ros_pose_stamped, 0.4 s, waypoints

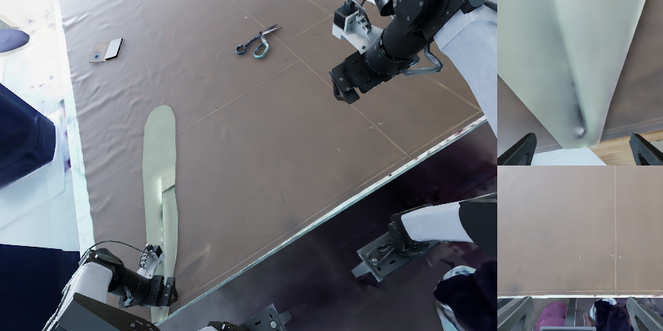R 274 -274 312, 46 -1 -89, 1 -100 1, 92. L 197 393 30, -17 10 -98, -44 -90 -1, 92. Camera 0 11 705, 52 -2 -85, -45 -86 -25
right_pose: {position: {x: 0.2742, y: -0.2741, z: 0.3116}, orientation: {x: 0.972, y: 0.004, z: 0.236, w: 0.005}}
right_gripper: {position: 0.0920}
left_pose: {position: {x: 0.1966, y: 0.3931, z: 0.0301}, orientation: {x: -0.969, y: 0.225, z: 0.095, w: 0.029}}
left_gripper: {position: 0.0920}

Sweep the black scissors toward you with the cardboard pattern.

left_pose: {position: {x: 0.2053, y: 0.3997, z: 0.0154}, orientation: {x: -0.968, y: 0.228, z: 0.098, w: 0.025}}
